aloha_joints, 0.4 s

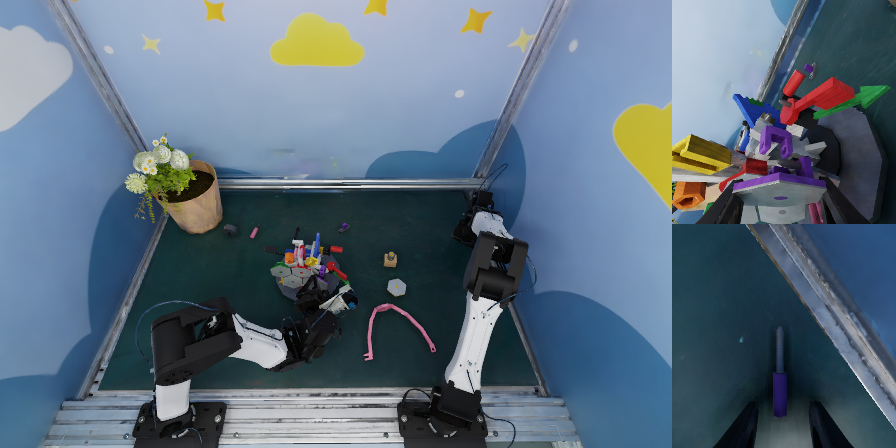R joints -19 139 109 -36 7 15, 521 -508 17, 35 -25 -90, -58 -81 0, 34. L joints -66 112 44 46 -62 42, 300 -11 116, 98 -5 -17, -17 -47 -87, 53. Camera -122 -54 889, 63 0 -77, 0 -100 0
[-1.160, 1.958, 0.769, 0.803, -1.081, 0.733, 0.57, -0.331, 2.424, 1.900, -0.632, 0.123, 0.260, 0.37]

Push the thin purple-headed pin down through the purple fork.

[-1.160, 1.958, 0.769, 0.803, -1.081, 0.733, 0.13, -0.332, 2.436, 1.913, -0.630, 0.114, 0.243, 0.35]
